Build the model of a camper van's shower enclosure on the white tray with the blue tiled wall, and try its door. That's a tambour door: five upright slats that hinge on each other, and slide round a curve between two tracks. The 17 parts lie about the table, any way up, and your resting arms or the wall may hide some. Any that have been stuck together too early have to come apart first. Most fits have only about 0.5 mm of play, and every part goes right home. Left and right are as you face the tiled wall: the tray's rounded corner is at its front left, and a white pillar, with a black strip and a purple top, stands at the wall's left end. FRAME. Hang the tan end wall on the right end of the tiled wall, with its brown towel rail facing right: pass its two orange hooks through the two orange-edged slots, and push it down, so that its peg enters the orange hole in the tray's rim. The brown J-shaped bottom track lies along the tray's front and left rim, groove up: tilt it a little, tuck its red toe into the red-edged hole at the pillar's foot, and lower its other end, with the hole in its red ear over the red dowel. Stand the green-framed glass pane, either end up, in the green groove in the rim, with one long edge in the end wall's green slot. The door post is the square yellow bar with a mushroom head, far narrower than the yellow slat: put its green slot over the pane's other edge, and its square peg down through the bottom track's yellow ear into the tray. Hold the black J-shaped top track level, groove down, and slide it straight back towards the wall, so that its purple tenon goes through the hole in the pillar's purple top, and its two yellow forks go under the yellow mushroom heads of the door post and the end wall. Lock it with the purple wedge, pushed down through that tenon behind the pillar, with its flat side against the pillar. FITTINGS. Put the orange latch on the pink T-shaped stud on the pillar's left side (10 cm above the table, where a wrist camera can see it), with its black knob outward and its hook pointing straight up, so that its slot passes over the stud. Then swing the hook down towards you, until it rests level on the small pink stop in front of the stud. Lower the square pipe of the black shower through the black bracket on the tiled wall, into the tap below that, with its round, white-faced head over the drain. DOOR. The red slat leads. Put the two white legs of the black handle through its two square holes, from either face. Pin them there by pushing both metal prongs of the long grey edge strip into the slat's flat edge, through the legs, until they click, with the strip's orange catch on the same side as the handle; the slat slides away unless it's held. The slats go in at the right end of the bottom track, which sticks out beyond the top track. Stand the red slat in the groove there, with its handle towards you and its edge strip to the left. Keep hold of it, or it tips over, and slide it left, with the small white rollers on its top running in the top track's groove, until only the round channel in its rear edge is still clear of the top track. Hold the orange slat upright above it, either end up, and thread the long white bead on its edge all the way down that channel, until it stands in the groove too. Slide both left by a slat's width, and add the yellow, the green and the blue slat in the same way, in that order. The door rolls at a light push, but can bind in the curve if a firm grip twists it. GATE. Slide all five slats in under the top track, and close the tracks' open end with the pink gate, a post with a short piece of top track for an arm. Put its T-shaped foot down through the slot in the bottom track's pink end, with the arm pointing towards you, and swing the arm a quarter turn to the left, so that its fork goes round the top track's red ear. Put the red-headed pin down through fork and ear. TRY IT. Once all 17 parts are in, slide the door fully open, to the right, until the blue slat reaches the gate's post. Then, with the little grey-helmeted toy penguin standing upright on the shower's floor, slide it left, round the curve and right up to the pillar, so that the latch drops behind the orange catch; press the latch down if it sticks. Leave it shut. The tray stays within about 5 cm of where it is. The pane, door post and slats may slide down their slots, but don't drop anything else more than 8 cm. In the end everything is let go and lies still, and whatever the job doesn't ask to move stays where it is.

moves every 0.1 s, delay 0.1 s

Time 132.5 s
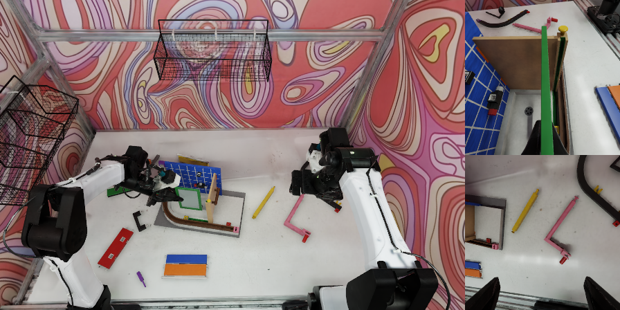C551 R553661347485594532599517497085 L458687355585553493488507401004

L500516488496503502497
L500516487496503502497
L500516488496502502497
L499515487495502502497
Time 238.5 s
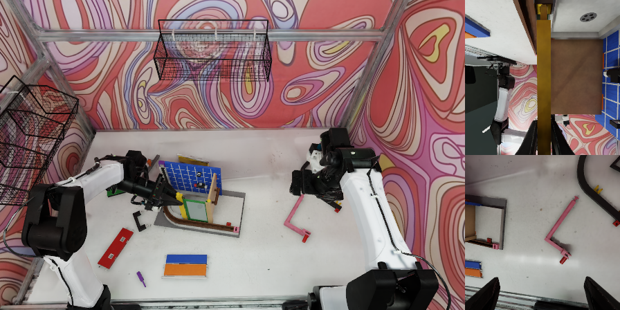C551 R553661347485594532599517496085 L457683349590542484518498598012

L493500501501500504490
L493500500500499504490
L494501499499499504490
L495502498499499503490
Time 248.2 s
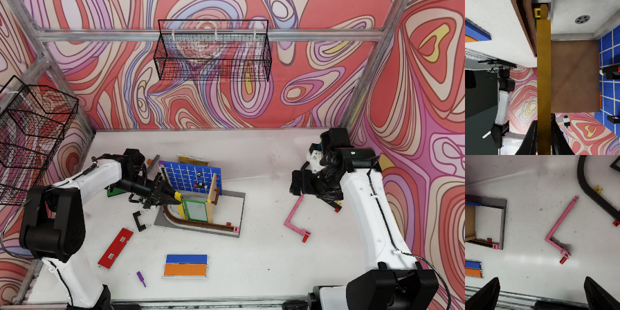C551 R553661347485594532599517496085 L456682349588545485518496598012

L507500502498501498490
L507499500497501497490
L507498498497501497490
L506501494496501498490
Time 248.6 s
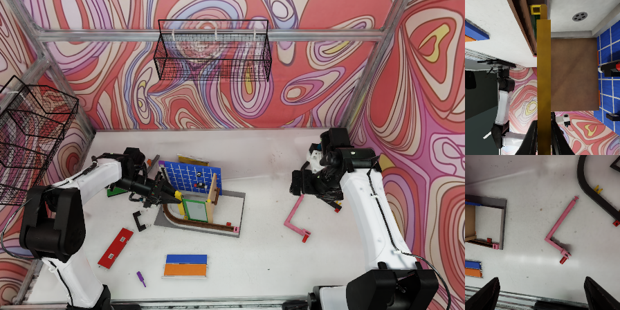C551 R553661347485594532599517496085 L457681350588544485519495598012

L506503493497501498490
L507505495497501498490
L508506497497501498490
L507506499497500497490
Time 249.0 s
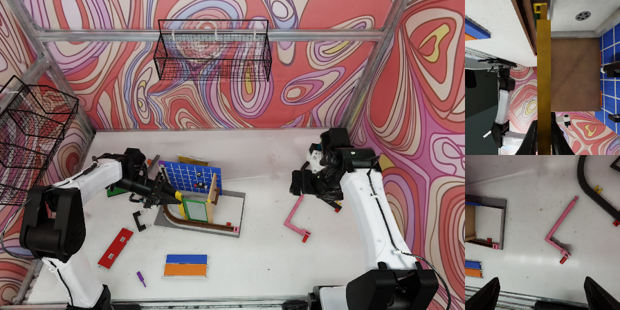C551 R553661347485594532599517496085 L457682349588544485519496598012

L505506500497500496490
L504506499497500496490
L504507498497500496490
L505507497497501497490
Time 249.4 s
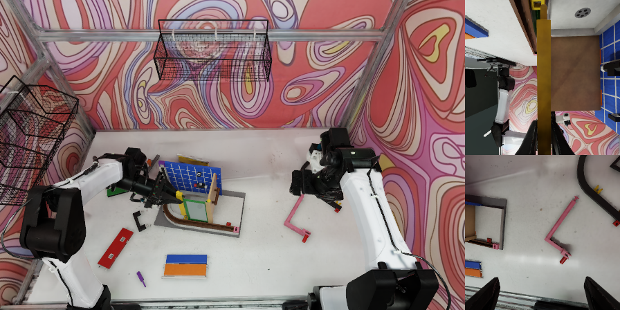C551 R553661347485594532599517496085 L457681349589543485519496598012

L505508498497501497490
L504507498497501497490
L505507498497501497490
L504508498497501498490
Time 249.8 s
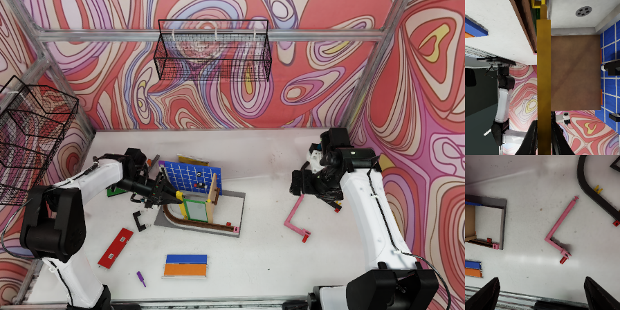C551 R553661347485594532599517496085 L458682349590542485518496598012

L503507498
L502505499
L502502499
L502500499
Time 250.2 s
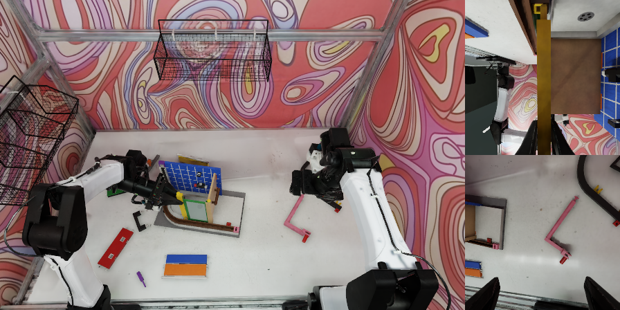C551 R553661347485594532599517496085 L458683349590541484518498598012

L502501499
L502501499
L502500499
L502500499
L502500499
L502500499
L502500499
L502500499
L499500499500500501490
L496500500500500503490
L493500500500500503490
L491500501500500504490
L491499501500500504490
L492499501499499504490
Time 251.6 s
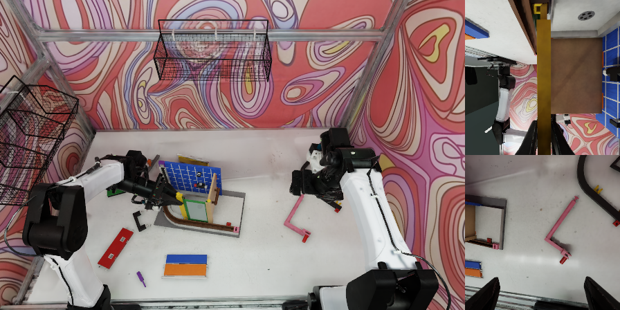C551 R553661347485594532599517496085 L458683349590541483520496598012

L493499501499499504490
L493499501499499504490
L493500501499499504490
L493499501498499504490
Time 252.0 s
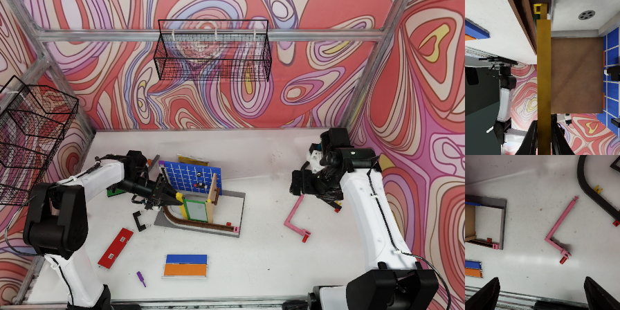C551 R553661347485594532599517496085 L457683349590541483520496598012

L493499502499499504490
L494500503500499504490
L495501503501499503490
L497501503
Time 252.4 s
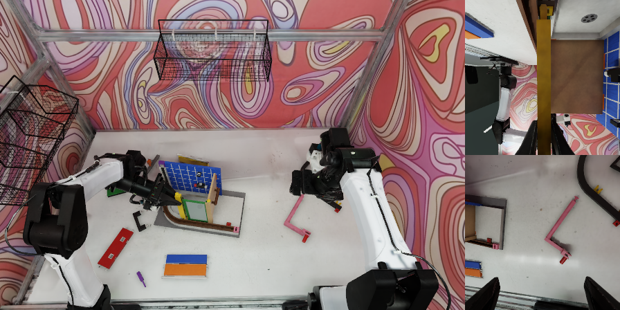C551 R553661347485594532599517496085 L456683349588543483520499598012

L498500502
L500499502
hold
hold
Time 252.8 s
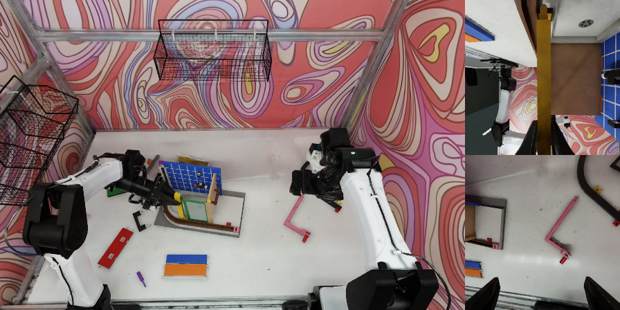C551 R553661347485594532599517496085 L456683349588544483520499598012

hold
hold
hold
hold
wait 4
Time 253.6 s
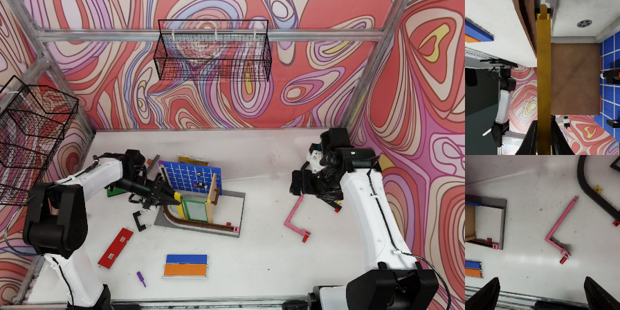C551 R553661347485594532599517496085 L456683349588544483519499598012

L504499498
L507499497
L507499496501501499490
L506499495
L504498492
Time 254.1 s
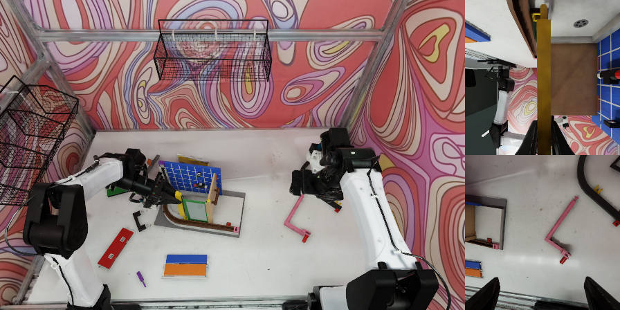C551 R553661347485594532599517496085 L457683350588544484519498598012

L503497491
L503495492
L504494495499500498490
L504497497
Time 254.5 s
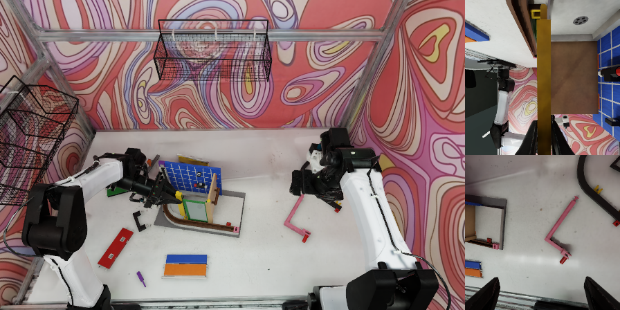C551 R553661347485594532599517496085 L457683350588545485518497598012

L504499498
L504501497
L504503496
L504503492
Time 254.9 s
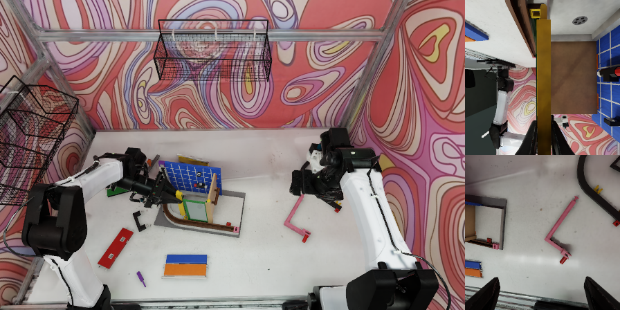C551 R553661347485594532599517496085 L457683351588545485518497598012

L504502489498501497490
L504499488498501497490
L504493490499501497490
L504490494499501497490
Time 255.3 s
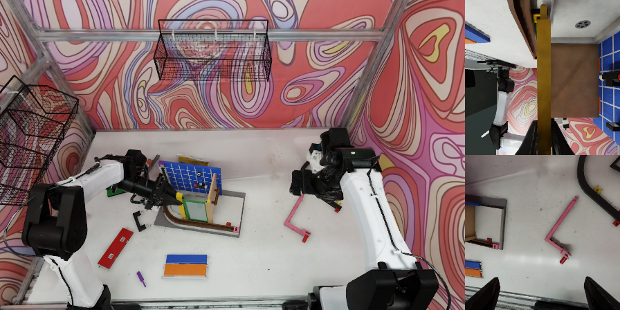C551 R553661347485594532599517496085 L457684350588545485518497598012

L505490496499501497490
L506494496499501497490
L507497497499501497490
L505499498499501496490
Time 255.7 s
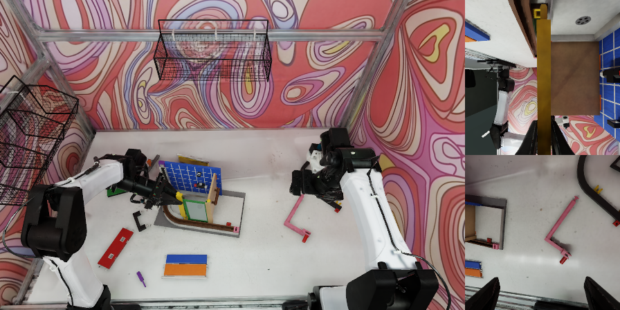C551 R553661347485594532599517496085 L457683349588544485518498598012

L503500499499500495490
L503500498499500495490
L504500498498501496490
L504500496498501496490
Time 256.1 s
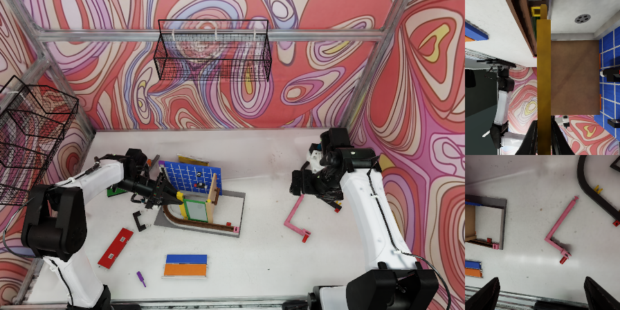C551 R553661347485594532599517496085 L458683350589544485518497598012

L504500496498501496490
L504500496498501496490
L504500496498501496490
L503500497498501496490
L502500498498500497490
L502500498
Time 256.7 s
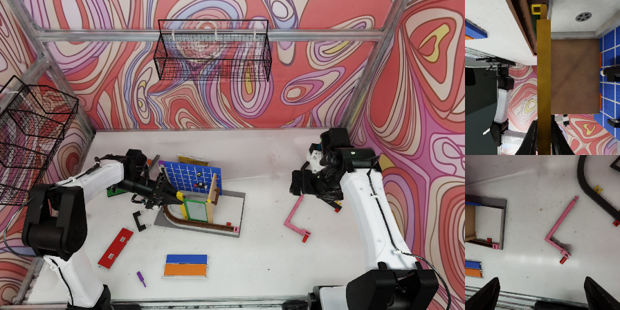C551 R553661347485594532599517496085 L458683350590541485518497598012

L502500498
L502500498
L502500498
L502500498
L502500498
L502500498
L502500498
L502500498
L499500498500501501490
L496500499500500503490
L493500499500500504490
L490500500500500504490
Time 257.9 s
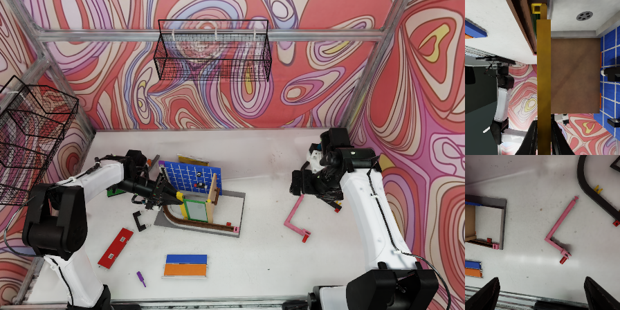C551 R553661347485594532599517496085 L458683350590541485518497598012

L490500500500500504490
L492500500499500504490
L493500501499500504490
L493501503500499504490
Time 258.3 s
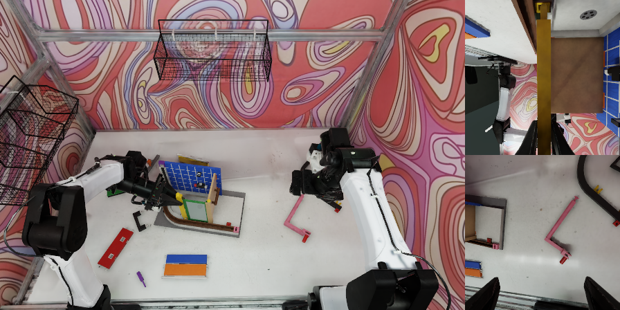C551 R553661347485594532599517496085 L457683349590541483520497598012

L493501503500499505490
L493501503500499505490
L493501503500499505490
L494502503500499504490
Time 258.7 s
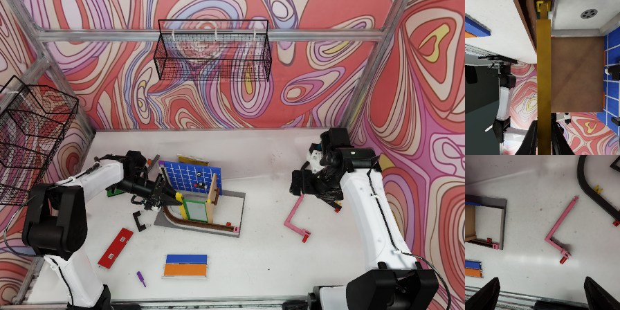C551 R553661347485594532599517496085 L457682349590541483519498598012

L495504503501500504490
L496504503501500503490
L498503502
L499503501
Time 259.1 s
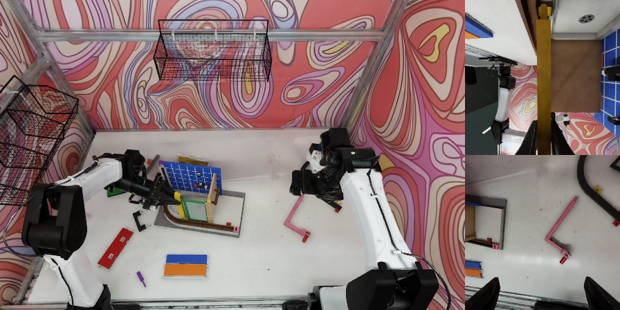C551 R553661347485594532599517496085 L456683349589544484519499598012

hold
hold
hold
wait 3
L504499499
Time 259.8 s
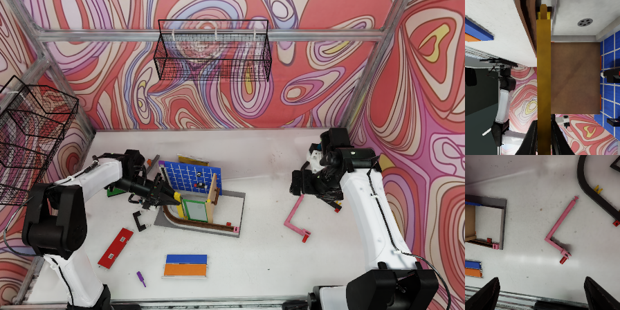C551 R553661347485594532599517496085 L456683349588544484519498598012

L507499498501500499490
L508498498
L507497497
L506494496
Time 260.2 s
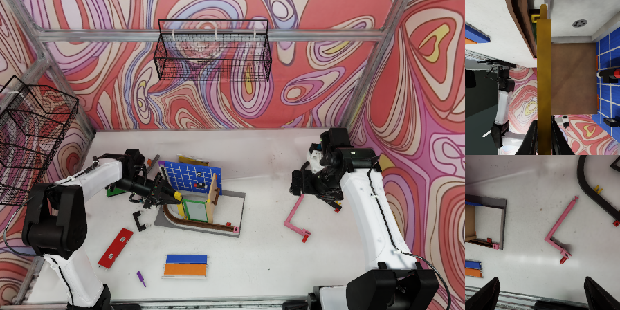C551 R553661347485594532599517496085 L456683350588544485518496598012

L505492494
L505493492
L505494490
L505496490499501498490
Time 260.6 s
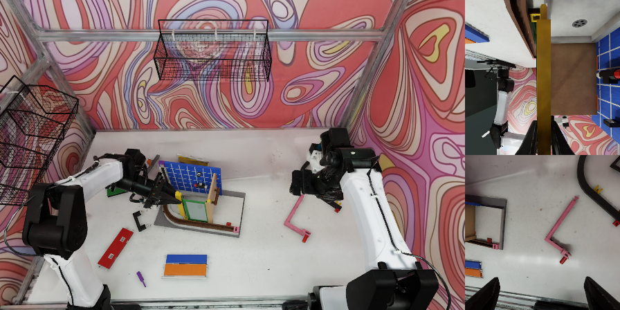C551 R553661347485594532599517496085 L456684350588544485518497598012

L505497492
L505495496
L506495498
L506493499
L506490500
L506489498
L506487496
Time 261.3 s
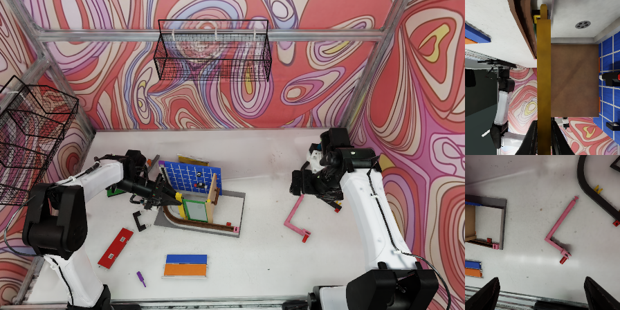C551 R553661347485594532599517496085 L457684350588544485518497598012

L506490492
L505492490
L506493492
L507495495
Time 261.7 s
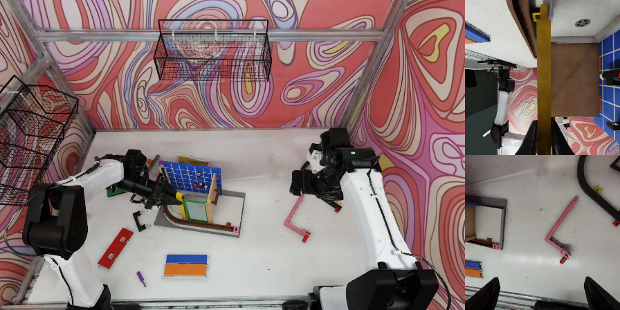C551 R553661347485594532599517496085 L457684349588544484519498598012

L506494498500500496490
L504494499500500495490
L504494498500500495490
L505494497500500495490
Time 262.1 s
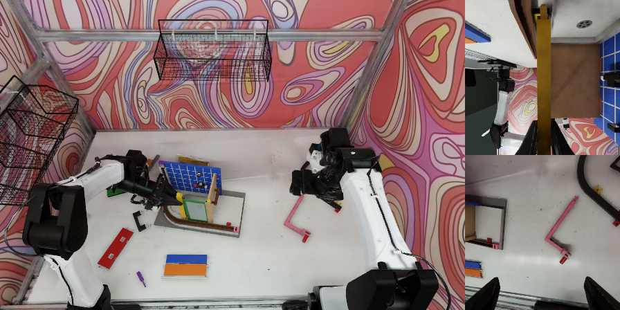C551 R553661347485594532599517496085 L457684350588544484519498598012

L506494497500501495490
L506494497500501495490
L506494497500501495490
L505494497500500495490
L504494498500500495490
L504494498500500496490
L505494498500501497490
L505495498500501497490
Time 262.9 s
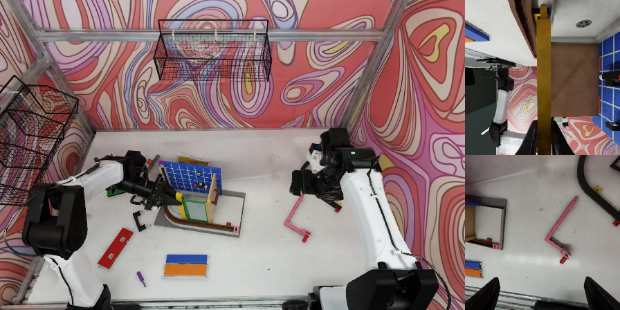C551 R553661347485594532599517496085 L457684350589542485518498598012

L505495498
L505495498
L505495498
L504495498
L503495498
L502495499
L502495499
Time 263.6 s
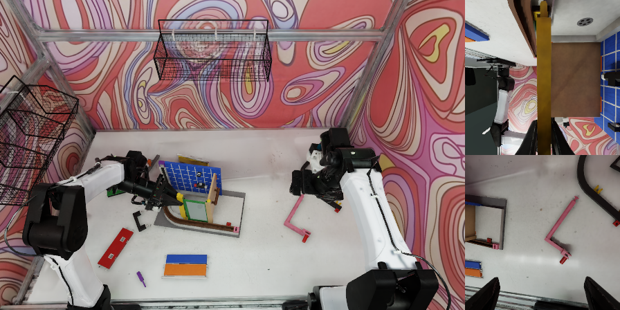C551 R553661347485594532599517496085 L457684349589542484518498598012

L502495499
L501496499
L501496499
L501496499
L501496499
L501496499
L501496499
L501496499
L501496499
L499496500
L496496501500499498490
L494497501
L491497502
L491497502
L492499503
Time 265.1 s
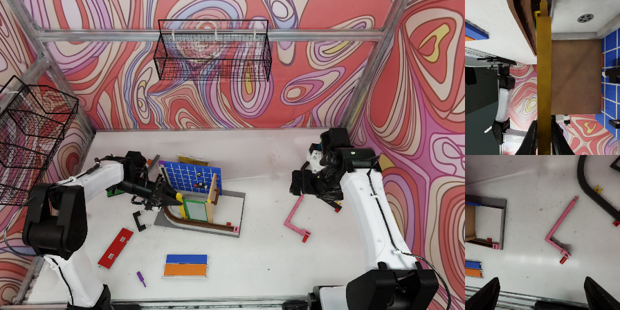C551 R553661347485594532599517496085 L457683349590540485519496598012

L493500503
L494501503498498502490
L494501503498498502490
L494501503498498502490
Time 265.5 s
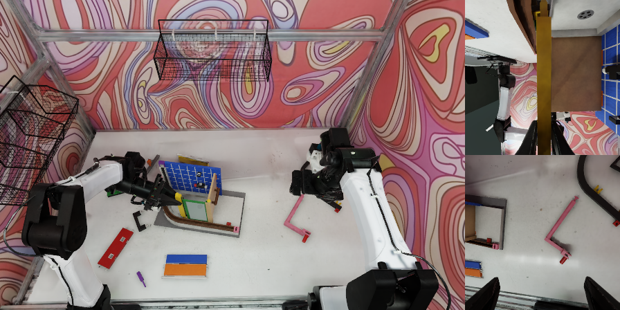C551 R553661347485594532599517496085 L457683349591539485519495598012

L494502503498498502490
L495502503498499502490
L496503503499499503490
L495507502500500505490
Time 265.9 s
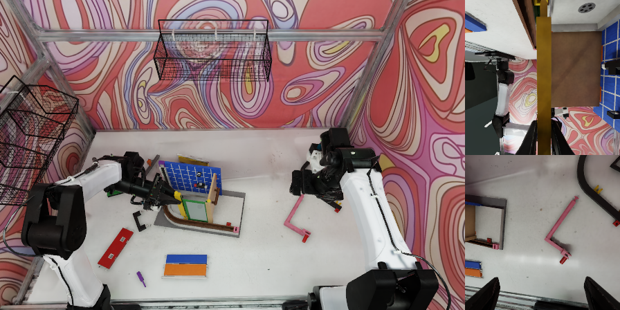C551 R553661347485594532599517496085 L457680349593534485517496598012

L494513501500500507490
L495513501500500507490
L496513500500501507490
L496512500500501507490
L496511500500501506490
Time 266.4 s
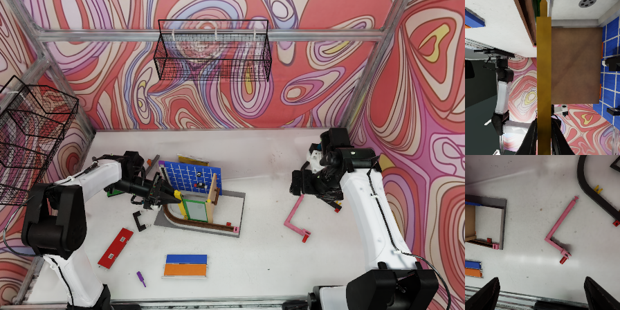C551 R553661347485594532599517496085 L457681349592536485517497598012

L497508500501500505490
L498504500501500503490
L499502501
hold
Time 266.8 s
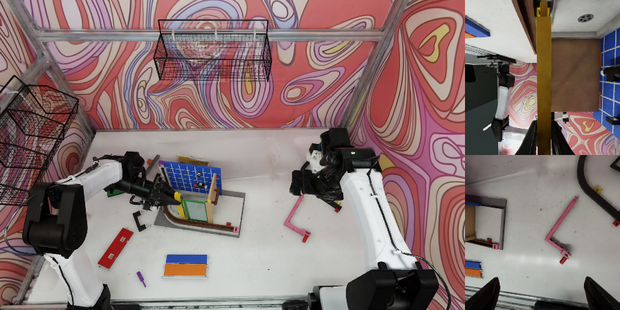C551 R553661347485594532599517496085 L456683349590540484518498598012

hold
hold
hold
hold
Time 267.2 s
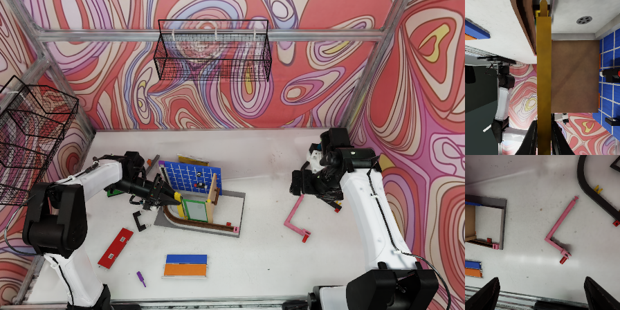C551 R553661347485594532599517496085 L456683350590540485518497598012

hold
hold
R485502499499498500500
R470505498498497501500
R472505498498497501500
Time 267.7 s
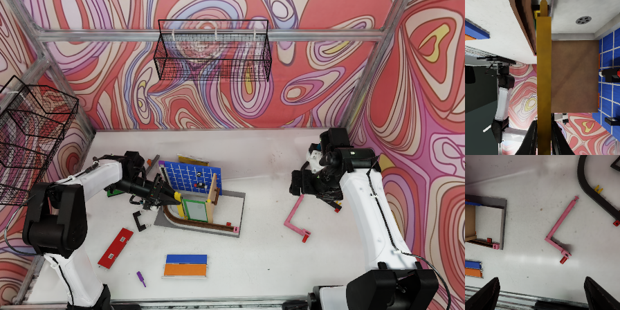C551 R550661346484594531599517499085 L456683350590540485518497598012

R470508499497499502500
R468510500497500501500
R461512499497500501500
R457513498497499502500
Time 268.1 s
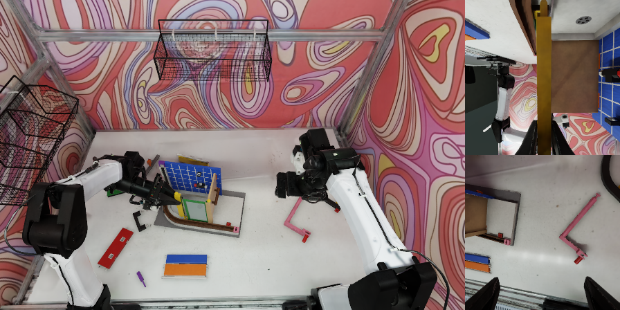C551 R538662345481594528598519504085 L456683350590540485518497598012

R459512498
R460511499499502501500
R459511499500502501500
R458511499501502502500
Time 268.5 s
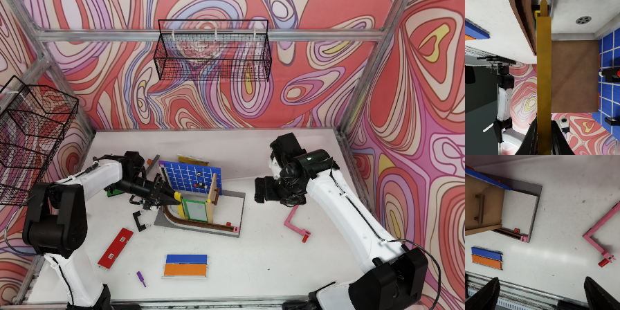C551 R524665343478594525598521507085 L456683350590540485518497598012

R459511500502503502500
R459510499502503502500
R458509499503503502500
R458509499504504502500
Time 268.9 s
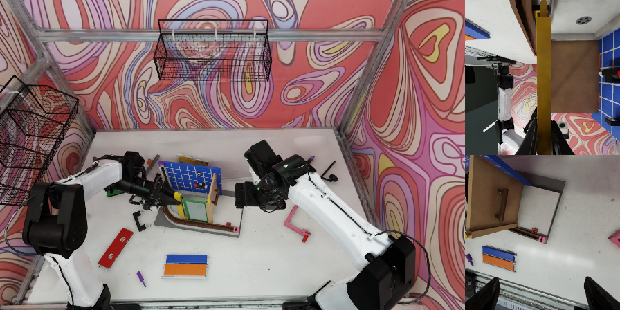C551 R509668339475593525597523509085 L456684350590540485518498598012

R458509499505504503500
R457508499505505504500
R458508499505505504500
R457508499506506504500
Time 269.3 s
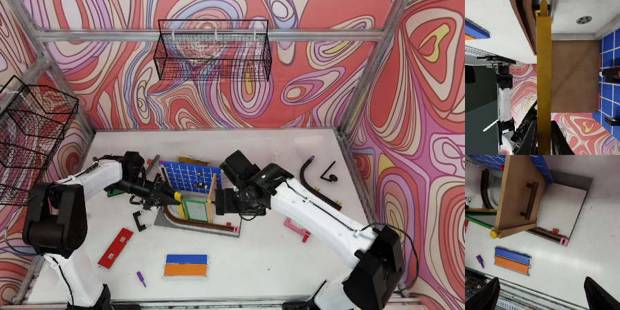C551 R496670336472592528596526510085 L456683350590540485518498598012

R456507499507506505500
R456505500508506506500
R455504501509507507500
R456503503510507508500
